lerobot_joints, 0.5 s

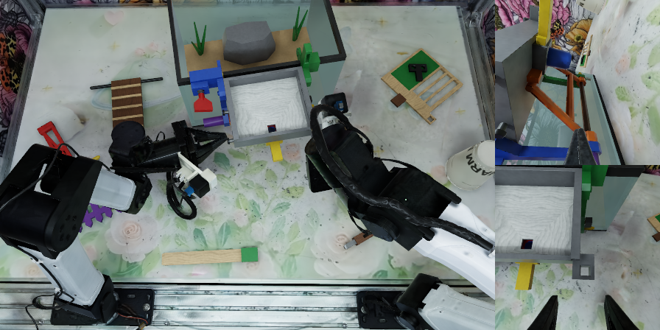R joints 47 69 61 -45 24 27, 263 -120 207, 68 13 -72, 20 -98 1, 45. L joints -16 109 29 71 53 83, 330 74 103, 35 -93 -10, -27 0 -96, 0. Camera -1 3 844, 34 2 -94, 1 -100 -2
{"right_j1.pos": 47.2, "right_j2.pos": 68.9, "right_j3.pos": 61.0, "right_j4.pos": -45.1, "right_j5.pos": 24.2, "right_j6.pos": 27.0, "right_grip.pos": 48, "left_j1.pos": -15.8, "left_j2.pos": 109.2, "left_j3.pos": 28.7, "left_j4.pos": 70.8, "left_j5.pos": 53.2, "left_j6.pos": 83.4, "left_grip.pos": 0}

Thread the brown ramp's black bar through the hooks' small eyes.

{"right_j1.pos": 47.2, "right_j2.pos": 68.1, "right_j3.pos": 62.9, "right_j4.pos": -46.5, "right_j5.pos": 24.7, "right_j6.pos": 27.5, "right_grip.pos": 48, "left_j1.pos": -15.7, "left_j2.pos": 109.0, "left_j3.pos": 29.0, "left_j4.pos": 70.6, "left_j5.pos": 53.1, "left_j6.pos": 83.4, "left_grip.pos": 0}
